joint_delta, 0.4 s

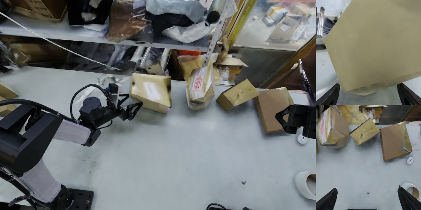R joints -13 77 99 -84 -6 -10, 278 -352 315, 49 0 -87, -1 -100 -1, 91. L joints -15 114 32 66 29 -14, 398 120 67, 69 -68 -25, -58 -73 37, 86. Camera 99 -20 700, 41 5 -91, 11 -99 0

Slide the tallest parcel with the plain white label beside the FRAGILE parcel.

R500500500500500500501 L488515519493477498500
